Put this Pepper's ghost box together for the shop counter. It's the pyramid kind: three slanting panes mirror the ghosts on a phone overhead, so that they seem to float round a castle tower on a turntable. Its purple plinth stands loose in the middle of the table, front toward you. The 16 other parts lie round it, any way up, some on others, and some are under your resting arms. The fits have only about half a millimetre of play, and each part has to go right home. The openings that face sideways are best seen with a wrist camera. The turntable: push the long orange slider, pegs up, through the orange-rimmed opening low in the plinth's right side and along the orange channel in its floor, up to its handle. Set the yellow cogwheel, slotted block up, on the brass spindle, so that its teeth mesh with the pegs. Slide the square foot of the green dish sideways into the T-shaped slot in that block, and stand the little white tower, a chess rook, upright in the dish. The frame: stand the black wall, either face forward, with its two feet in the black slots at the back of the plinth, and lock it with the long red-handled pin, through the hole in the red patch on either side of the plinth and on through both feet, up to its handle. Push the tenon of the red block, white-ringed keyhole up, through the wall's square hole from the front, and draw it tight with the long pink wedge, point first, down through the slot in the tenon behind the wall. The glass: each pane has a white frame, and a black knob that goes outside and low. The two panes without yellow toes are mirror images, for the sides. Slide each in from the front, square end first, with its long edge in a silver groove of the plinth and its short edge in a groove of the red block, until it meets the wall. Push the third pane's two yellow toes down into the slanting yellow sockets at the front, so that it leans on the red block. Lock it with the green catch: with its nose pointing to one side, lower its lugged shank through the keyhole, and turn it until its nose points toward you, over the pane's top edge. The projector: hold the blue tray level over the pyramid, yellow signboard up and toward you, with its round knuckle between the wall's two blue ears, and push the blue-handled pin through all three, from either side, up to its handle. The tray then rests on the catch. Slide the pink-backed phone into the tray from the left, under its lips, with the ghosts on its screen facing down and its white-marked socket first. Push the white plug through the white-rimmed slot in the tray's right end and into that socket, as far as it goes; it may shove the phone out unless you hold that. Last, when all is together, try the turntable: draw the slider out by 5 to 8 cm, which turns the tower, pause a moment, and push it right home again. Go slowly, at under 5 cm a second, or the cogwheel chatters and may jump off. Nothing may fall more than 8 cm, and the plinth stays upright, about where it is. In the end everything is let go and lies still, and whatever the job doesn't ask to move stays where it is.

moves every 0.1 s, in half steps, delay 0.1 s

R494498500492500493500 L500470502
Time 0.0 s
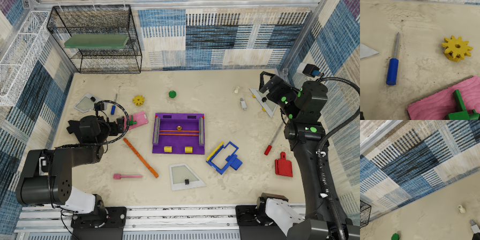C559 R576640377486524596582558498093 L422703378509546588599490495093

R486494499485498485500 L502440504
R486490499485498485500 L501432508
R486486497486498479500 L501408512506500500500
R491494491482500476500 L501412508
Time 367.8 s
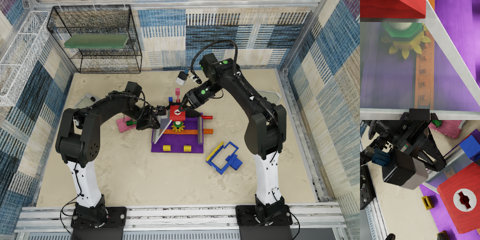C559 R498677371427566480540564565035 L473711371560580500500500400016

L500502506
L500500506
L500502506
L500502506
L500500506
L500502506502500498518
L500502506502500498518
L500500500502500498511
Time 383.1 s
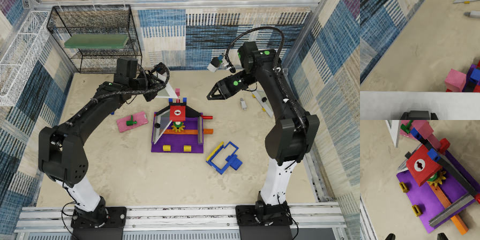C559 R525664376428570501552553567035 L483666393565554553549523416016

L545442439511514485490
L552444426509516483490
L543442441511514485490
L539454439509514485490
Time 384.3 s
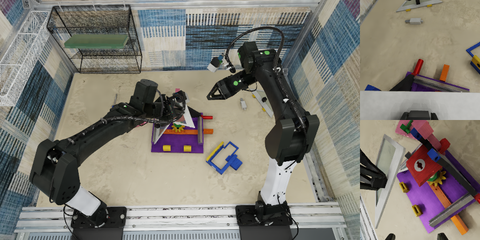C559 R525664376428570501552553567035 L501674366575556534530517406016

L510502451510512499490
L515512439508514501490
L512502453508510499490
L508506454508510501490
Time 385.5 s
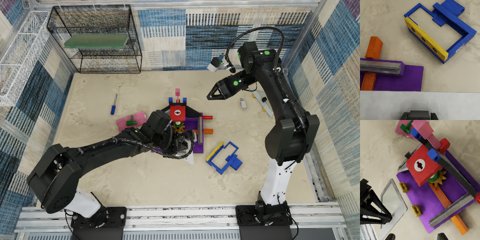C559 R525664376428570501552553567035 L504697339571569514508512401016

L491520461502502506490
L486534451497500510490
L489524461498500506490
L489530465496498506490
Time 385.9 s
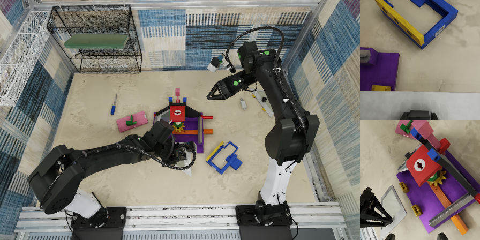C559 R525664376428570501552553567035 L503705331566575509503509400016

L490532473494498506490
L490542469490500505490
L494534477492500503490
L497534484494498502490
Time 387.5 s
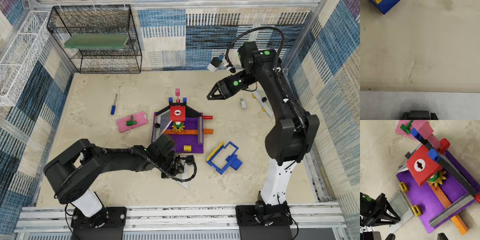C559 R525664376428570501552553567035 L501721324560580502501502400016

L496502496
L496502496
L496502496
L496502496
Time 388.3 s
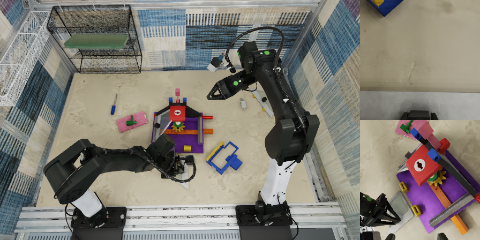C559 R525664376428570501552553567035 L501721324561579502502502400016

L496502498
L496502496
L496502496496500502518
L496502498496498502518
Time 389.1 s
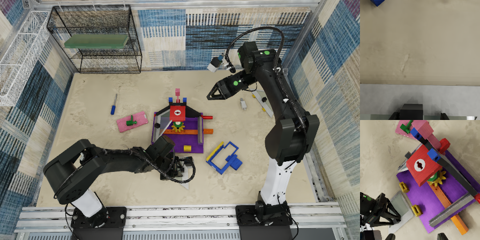C559 R525664376428570501552553567035 L499723323560580501502500400032

L503482510
L499474512506500496500
L493466509506502496500
L491462509506502494500
L485464507504502496500
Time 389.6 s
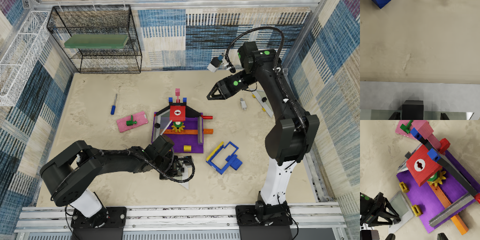C559 R525664376428570501552553567035 L499721323560580501503500400032

L484468503
L482472497
L482472495
L487474493504508502500
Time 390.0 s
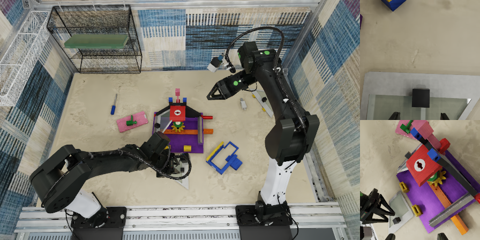C559 R525664376428570501552553567035 L496716324561579504504501400032

L491476491506508504500
L499482492511510511500
L504484496519512516500
R477500490503492492507 L512486497528514522500
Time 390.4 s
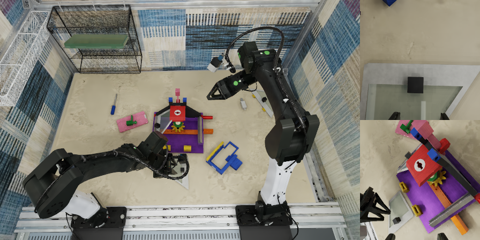C559 R525664376428570501552553567035 L493714323559581503503501400032

R452502478503484484507 L514486497534516527500
R430504466506476474500 L512488501538516529500
R429506462511474467500 L510488505540516531500
R456508472510482469500 L505492510534510525500
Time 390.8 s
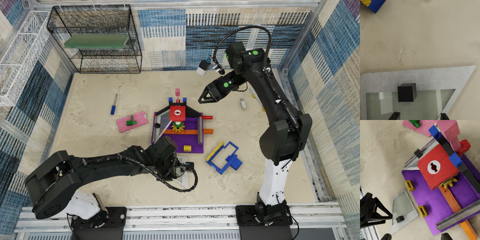C559 R517664373431572495548550572041 L496713320550586508493513401032

R468524471509486467500 L503496510534510525500
R474538470509486465500 L503504508534510527500
R476542472509486467500 L506504506532512525500
R475552464507484466500 L509504507532512525500
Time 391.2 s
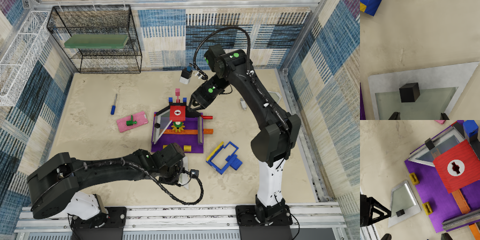C559 R506667364444582489543540581041 L498712318540590519483528406032

R479562460507484466500 L507504509534512523500
R485566463507484464500 L509504507534512523500
R485564463511482467500 L511502507536512521500
R483558465515480467500 L513498507536512521500
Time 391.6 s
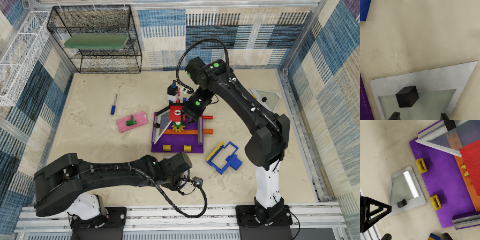C559 R500676354458589482539535585041 L499713317533590529473538412032

R489558467514482469500 L513494507537512519500
R491554465516480469500 L517492507539512519500
R493556463518480469500 L516490505541512519500
R496548472520482473500 L516490505537512519500
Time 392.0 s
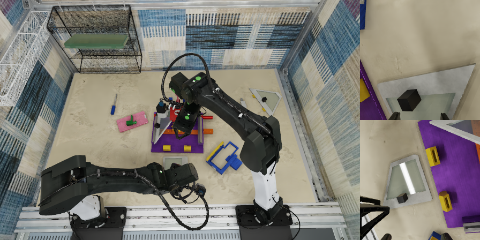C559 R496685345474595480531527591041 L501714315528587540463548421032

R497548468522480474500 L516486503539512517500
R499544466524478474500 L518482501543512517500
R502534474524480478500 L516482501539510515500
R502532470526478478500 L518480497541512515500
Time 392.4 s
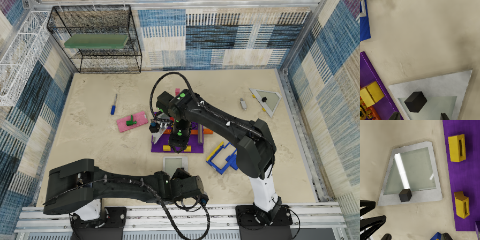C559 R494695335491598482522520596041 L503713313525582551453557432032

R506532468528476476500 L518474497545512516500
R508522481525480482500 L516476499539510513500
R508520475527478482500 L517472493543512513500
R510518481529478482500 L517470493545510514500
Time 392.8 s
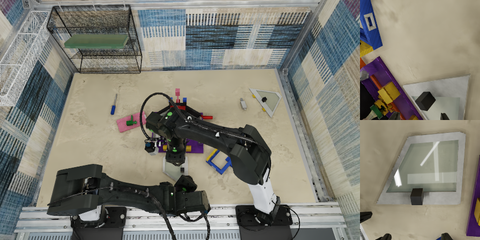C559 R494702326505599487509512599041 L506711310525574562445564446032

R513512485527480484500 L517472493539510511500
R506496498523486492500 L517470489541510511500
R505486516518496499500 L515466489543510509500
R504482524516500501500 L517466485541510509500
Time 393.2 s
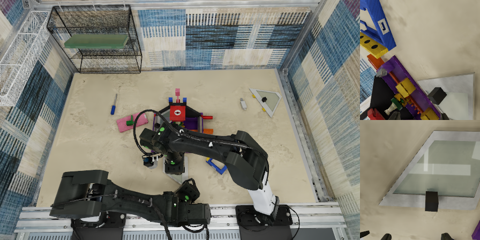C559 R494707320514599495499506600041 L508708306526565572439568461032

R506480523514502503500 L515468487538508507500
R506480521512502503500 L513470493534504505500
R506480521512502503500 L510472495530504504500
R505480516510502503500 L511476493528504504500
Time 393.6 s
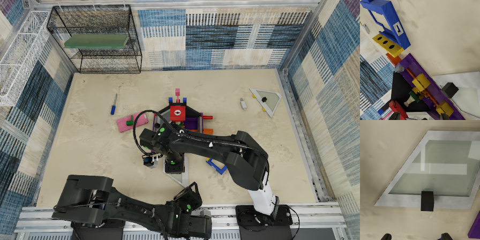C559 R495707321514599497499503600041 L510705303529555578435571474032

R503486510506500502500 L511476493526504504500
R502494506 L511476493526504504500
L511478493524504504500
L508482497520502504500
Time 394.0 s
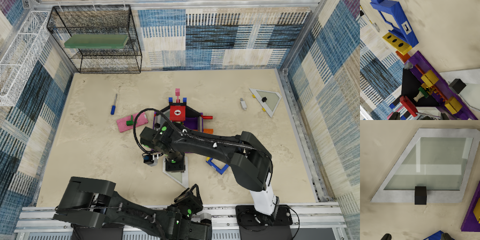C559 R495704322513599501499499600041 L511703301531549581433572481032

L508486501516500503500
L508488503514498501500
L506488502512500501500
L504490502512500503500
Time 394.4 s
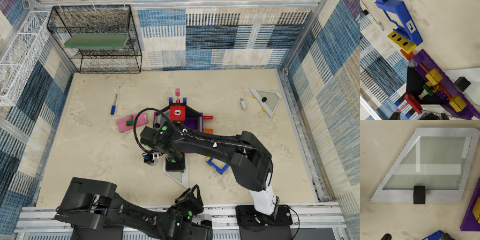C559 R495704322513599501499499600041 L511702301531547583433573484032

L504490502510500503500
L504492500508500501500
L502494500506500500500
hold
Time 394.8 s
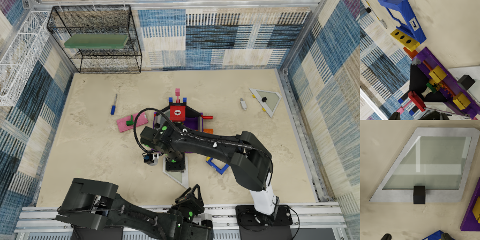C559 R495704322513599501499499600041 L512701301531544584433573487032

hold
hold
hold
hold
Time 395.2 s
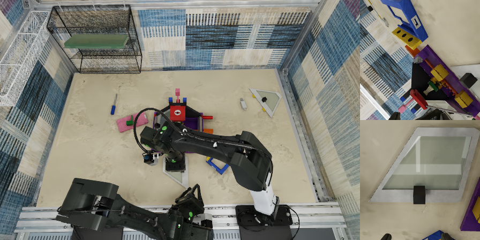C559 R495704322513599501499499600041 L512701301531543585433573488032

R506530504500502500500
R509554509
R511554509
R505552508
R500550506
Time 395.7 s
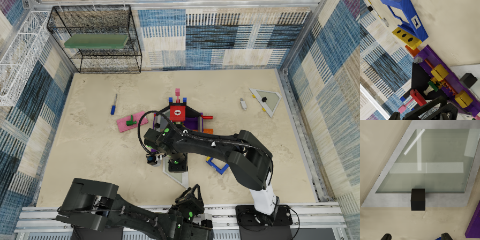C559 R497710323514599500500500600041 L512701301531543585433573488032

R502552502502500500500
R502546502
R498540504
R500538502
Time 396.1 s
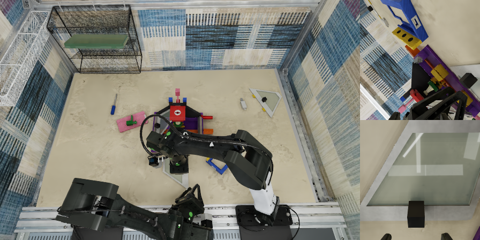C559 R498716323512599501500499600041 L512701301531543585433573488032

R504538502
R506534500
R506534500
R506534498
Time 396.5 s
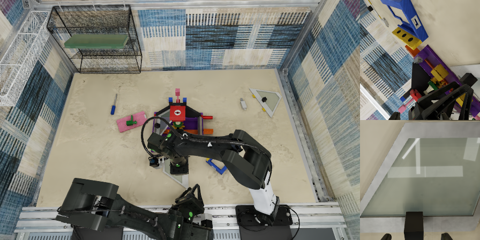C559 R498719323512599501501499600041 L512701301531543585433573488032

R504532498
R504526498
R504520498
R506518498
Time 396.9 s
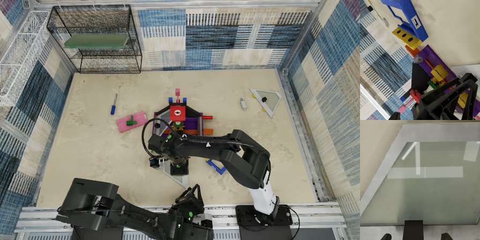C559 R498721324511599501501498600041 L512701301531543585433573488032

R506516498
R506514498
R504508500
R502504500
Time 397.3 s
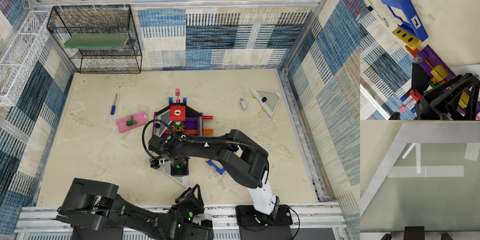C559 R498723323513599501501499600041 L512701301531543585433573488032

hold
hold
R500500498500500500460
R498500498500498500460
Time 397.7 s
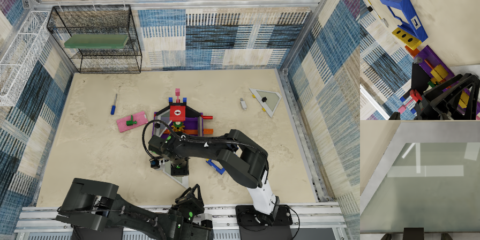C559 R499723323513599501501499600041 L512701301531543585433573488032

R498500498500498500480
R498500498500500500485
R498500498500500500485
R498500498500500500485
R500474500
R502450504
R509422507497504510490
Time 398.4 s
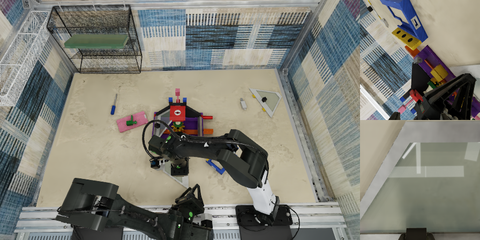C559 R499723323513599501500499600016 L512701301531543585433573488032

R511398511494506522490
R513398511494506528490
R515400509493506538490
R520414504490504545490
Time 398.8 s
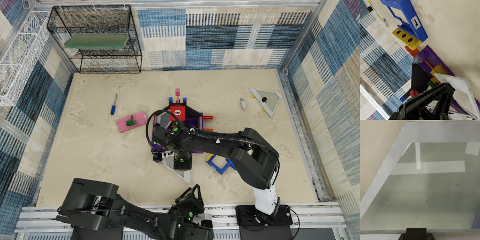C559 R501713327507600500504500600016 L512701301531543585433573488032

R524430498488504551490
R518436503491502560490
R506454506499500566490 L503506508488498497500
R500472506505496569490 L505510516477498492500
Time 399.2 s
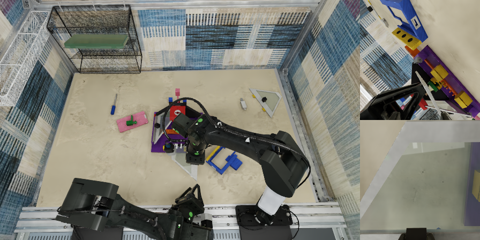C559 R509705328487599494509507599016 L512701301531543585432573488032

R494490506509494567490 L510510523465500485500
R487496511513492565490 L516504525456502476500
R481494515519492564490 L521494520452506470500
R478488518523492560490 L527490514450510468500
